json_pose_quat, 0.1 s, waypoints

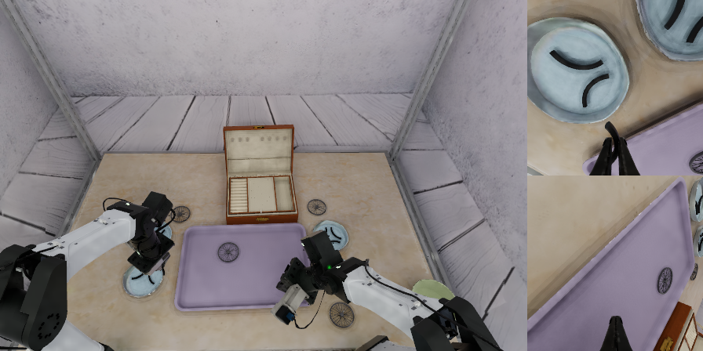R 200 -107 64, 16 62 -77, 45 64 62, 0. L 258 221 64, 1 0 -100, 83 -56 1, 7. Camera -120 -51 869, 66 -2 -75, -1 -100 1
{"right": {"position": [0.200, -0.107, 0.064], "rotation": [0.002, -0.245, -0.907, -0.343], "gripper": 0.000}, "left": {"position": [0.258, 0.221, 0.064], "rotation": [0.003, 0.883, 0.469, 0.003], "gripper": 0.007}}

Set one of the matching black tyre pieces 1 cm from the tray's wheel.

{"right": {"position": [0.200, -0.108, 0.063], "rotation": [0.000, -0.252, -0.906, -0.341]}, "left": {"position": [0.275, 0.183, 0.069], "rotation": [0.002, 0.895, 0.446, 0.002], "gripper": 0.004}}
